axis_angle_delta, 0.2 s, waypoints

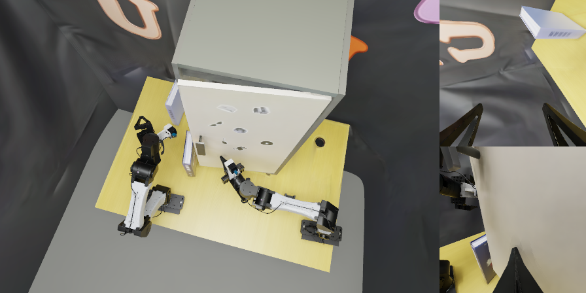R 175 136 345, 71 70 -2, 71 -71 1, 0. L 240 473 389, 80 48 -37, -33 -17 -93, 94. Camera -148 83 1519, 30 6 -95, 19 -98 0

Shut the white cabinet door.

right position: 3.4 -0.2 0.7; rotation: 0.08 0.02 -1.00 5.9
left position: 0.7 -0.1 -0.7; rotation: 0.37 0.69 -0.62 1.2; gripper: 9.5
